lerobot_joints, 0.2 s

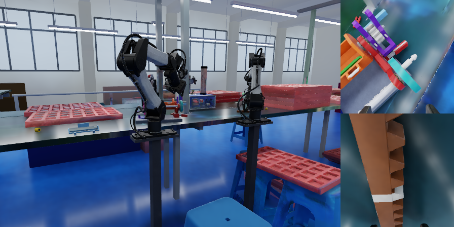R joints -42 121 84 -57 -14 81, 302 -530 18, 12 23 -97, -83 55 2, 37. L joints -54 50 40 -32 -8 12, 182 95 180, 53 -51 -67, -81 -53 -24, 47. Camera -882 649 288, 89 -42 -18, -43 -90 0
{"right_j1.pos": -42.3, "right_j2.pos": 120.5, "right_j3.pos": 83.5, "right_j4.pos": -56.7, "right_j5.pos": -14.3, "right_j6.pos": 80.7, "right_grip.pos": 39, "left_j1.pos": -54.5, "left_j2.pos": 50.4, "left_j3.pos": 39.9, "left_j4.pos": -32.3, "left_j5.pos": -7.6, "left_j6.pos": 11.6, "left_grip.pos": 50}

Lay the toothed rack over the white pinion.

{"right_j1.pos": -42.3, "right_j2.pos": 120.9, "right_j3.pos": 83.8, "right_j4.pos": -55.3, "right_j5.pos": -14.9, "right_j6.pos": 81.0, "right_grip.pos": 41, "left_j1.pos": -54.5, "left_j2.pos": 50.4, "left_j3.pos": 39.9, "left_j4.pos": -32.3, "left_j5.pos": -7.6, "left_j6.pos": 11.6, "left_grip.pos": 51}
